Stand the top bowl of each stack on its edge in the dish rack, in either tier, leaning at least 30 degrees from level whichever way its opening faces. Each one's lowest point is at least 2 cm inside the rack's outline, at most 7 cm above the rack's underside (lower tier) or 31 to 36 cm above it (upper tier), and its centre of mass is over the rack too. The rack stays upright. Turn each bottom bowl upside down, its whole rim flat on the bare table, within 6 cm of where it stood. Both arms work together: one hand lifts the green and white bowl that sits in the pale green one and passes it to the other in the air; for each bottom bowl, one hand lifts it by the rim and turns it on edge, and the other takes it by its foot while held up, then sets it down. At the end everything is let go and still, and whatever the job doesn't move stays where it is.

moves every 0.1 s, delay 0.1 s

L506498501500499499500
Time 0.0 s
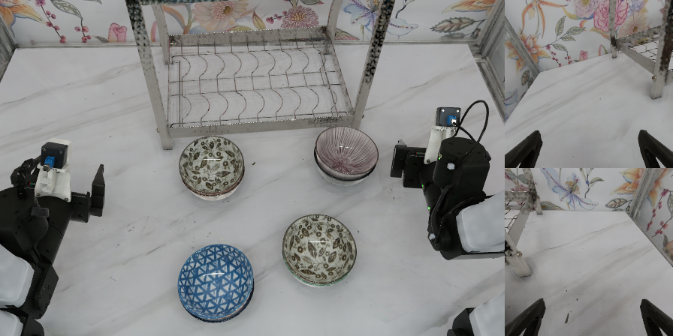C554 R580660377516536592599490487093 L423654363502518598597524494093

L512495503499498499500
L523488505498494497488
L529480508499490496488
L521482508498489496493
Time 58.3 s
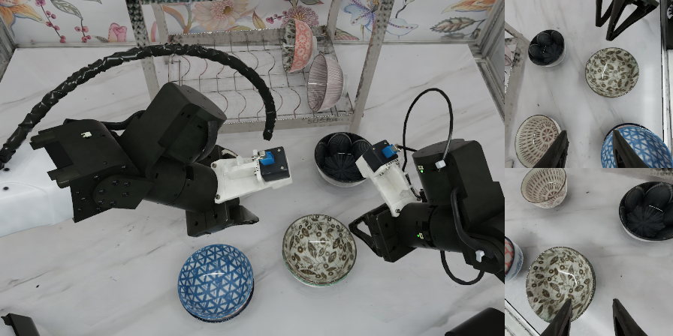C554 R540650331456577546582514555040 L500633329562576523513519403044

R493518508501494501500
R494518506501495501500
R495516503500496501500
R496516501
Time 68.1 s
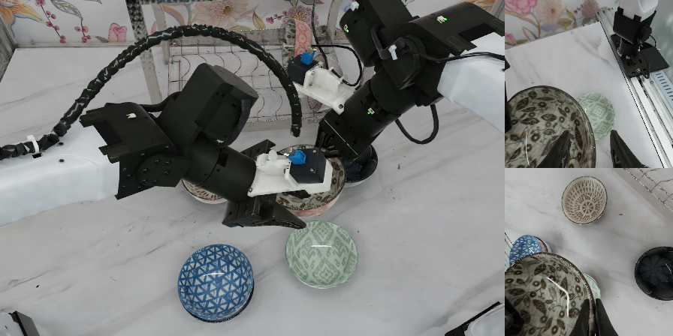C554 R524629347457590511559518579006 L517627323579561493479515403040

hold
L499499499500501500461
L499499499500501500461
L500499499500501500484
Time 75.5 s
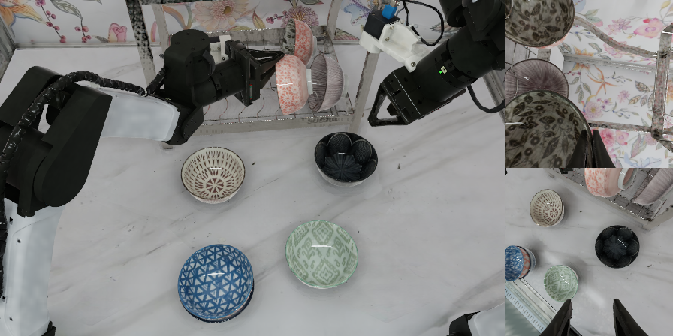C554 R545619356461590522577518561040 L514633407582505558497401513008

L495497521496494493494
L494497518496494494494
L494496515498495495494
L495497514498495496494
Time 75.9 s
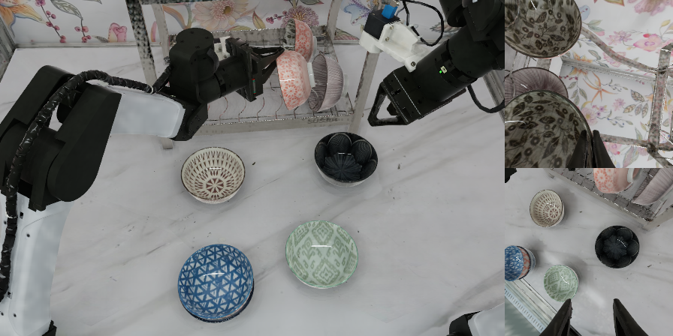C554 R545619356461590522577518561040 L514634411580504560491402519007

L495497514498496496494
L495498515498496496494
L495499514498496497494
L495498512499496497494
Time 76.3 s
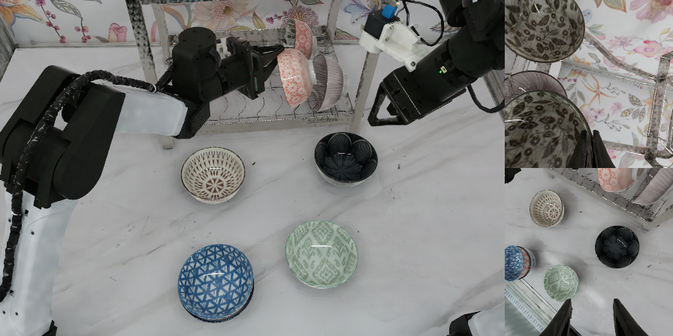C554 R545619356461590522577518561040 L514635414579504562488403522008

L494497509500496498494
L495495508501497498494
L495494507501497498494
L495494507501497498494
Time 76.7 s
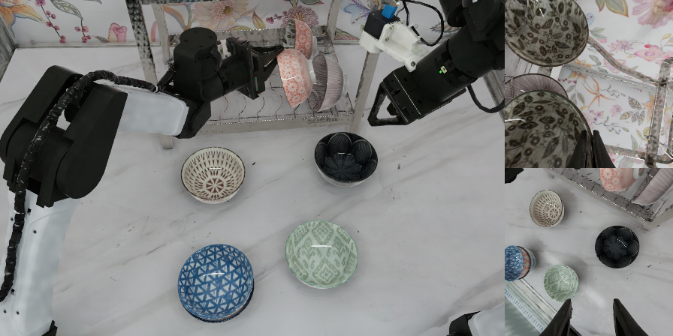C554 R545619356461590522577518561040 L514636414578505562487404523008

L495494507502497498494
L495494506502498499494
L496495505
L498496502
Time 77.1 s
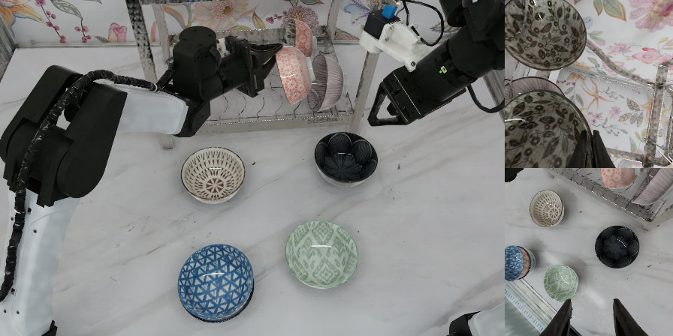C554 R545619356461590522577518561040 L513636416577504564486404523008

L500497500
L501498499
L501498499
L502498499
L502498499
L501499499
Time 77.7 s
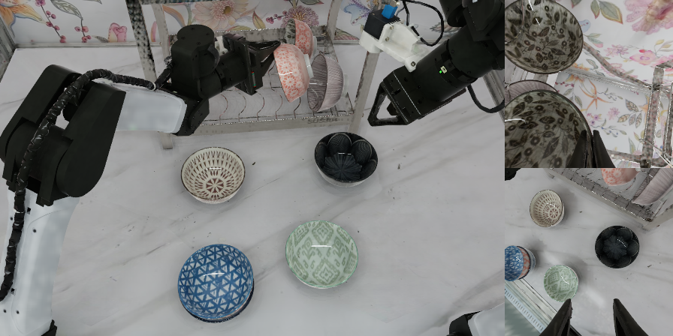C554 R545619356461590522577518561040 L513635417576504564486404522008

L501499499
L501499499
hold
hold
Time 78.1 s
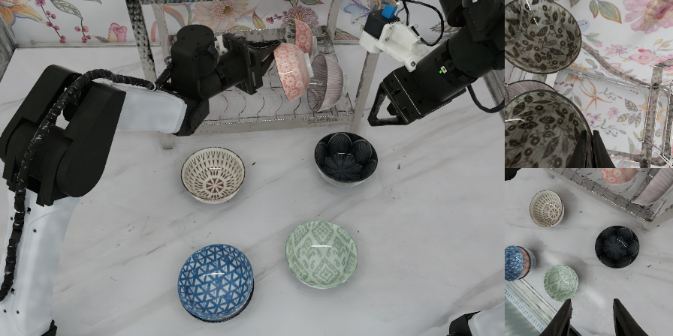C554 R545619356461590522577518561040 L513635417576503565485404522007

hold
L502507499502500500494
L503514499504500500494
L503514499503500500494
L501517499
L499514498500499501494
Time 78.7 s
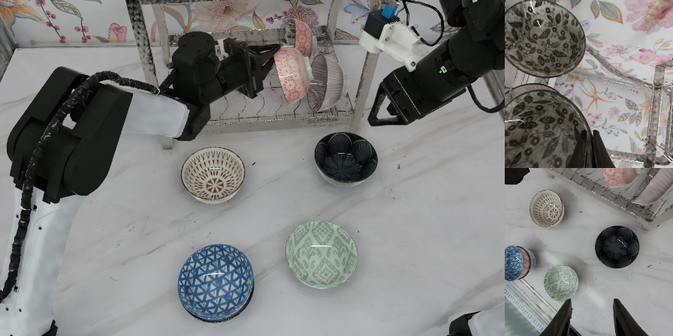C554 R545619356461590522577518561040 L513638417576501565485403520007

L498511498
L497513498
L497515498
L497518497497499503494
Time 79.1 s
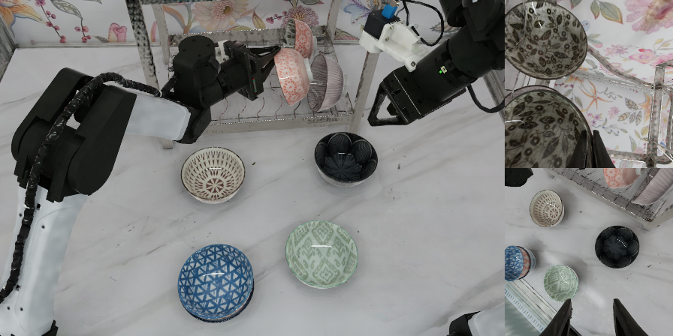C554 R545619356461590522577518561040 L513639417576500565484403518007

L497520497497499503494
L496521497496499503494
L497521496496499503494
L497520496496499503494
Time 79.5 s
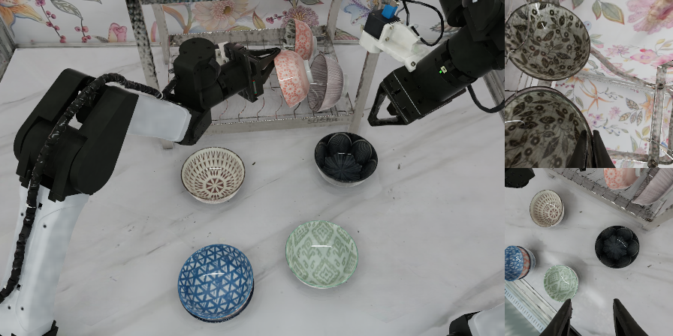C554 R545619356461590522577518561040 L513640417576500565484403518007

L497518496497499503494
L497516496497499503494
L498516496497499503494
L498516496497499502494
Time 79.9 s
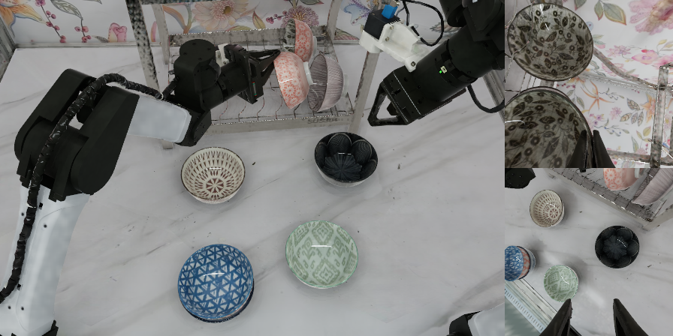C554 R545619356461590522577518561040 L513641417576501565485403519007

L498513497497500502494
L498507499
L500503499
L500502499
